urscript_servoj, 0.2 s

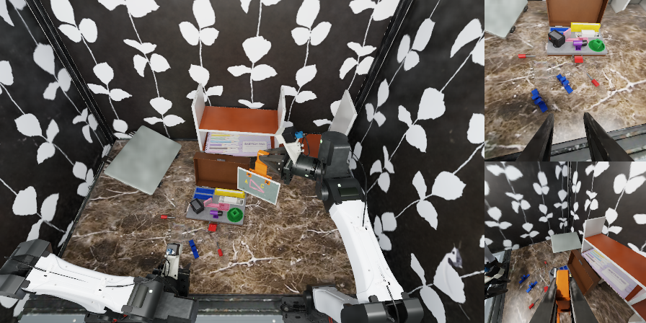R joints 5 68 72 -21 -56 -14, 307 -131 387, 45 88 -16, 89 -46 -1, 16. L joints -99 70 40 -58 -49 -90, 99 111 108, 74 -14 -65, -15 -99 4, 44. Camera -131 -64 882, 65 -1 -76, 0 -100 2
servoj([0.0955, 1.1912, 1.2626, -0.3725, -0.9839, -0.2366]) # right
rq_move(213) # right
servoj([-1.7267, 1.2191, 0.6896, -1.0172, -0.8553, -1.5795]) # left
rq_move(139) # left

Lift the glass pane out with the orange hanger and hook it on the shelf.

servoj([-0.0030, 1.2304, 1.3133, -0.3967, -0.9642, -0.2402]) # right
rq_move(255) # right
servoj([-1.6294, 1.1713, 0.7128, -1.0436, -0.7095, -1.5117]) # left
